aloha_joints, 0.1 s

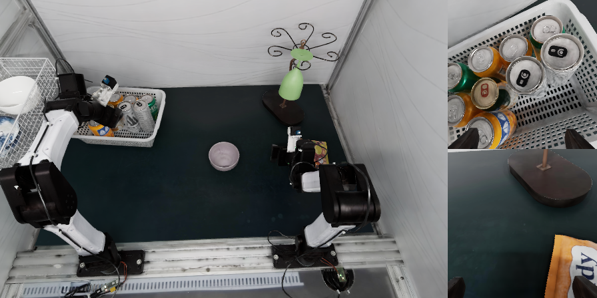R joints -2 91 23 38 -5 2, 383 -296 60, 87 8 -49, 4 -100 -8, 89. L joints 6 98 85 -37 11 34, 462 329 204, 65 -11 -75, -43 -87 -24, 74. Camera -151 -40 892, 54 -2 -84, -4 -100 0
[0.106, 1.707, 1.491, -0.652, 0.187, 0.589, 0.84, -0.029, 1.582, 0.407, 0.663, -0.095, 0.041, 1.00]

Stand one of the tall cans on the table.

[0.096, 1.918, 1.823, -0.960, 0.215, 0.785, 0.83, -0.029, 1.582, 0.407, 0.663, -0.095, 0.041, 1.00]
